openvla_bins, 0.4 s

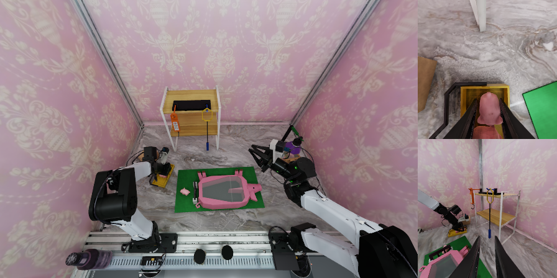R 190 44 618, -78 -55 30, 62 -60 51, 25. L -250 173 860, 17 20 97, 96 18 -21, 38. Camera 797, 0 -63 -77

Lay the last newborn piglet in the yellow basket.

128 128 128 128 128 128 68 129 113 105 126 131 132 101
